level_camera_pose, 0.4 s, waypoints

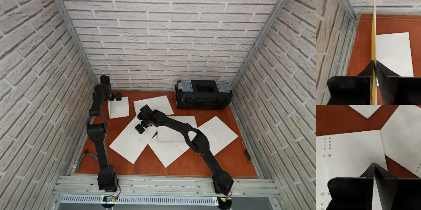R -91 841 512, -42 83 38, 65 -2 76, 0. L -359 752 664, -24 86 46, 97 18 18, 2. Camera 890, 1 78 63, 100 -1 0
R477710378458583538565498576000 L410688416476586546597518518002

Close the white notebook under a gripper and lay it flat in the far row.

L413687417476586546597517518048
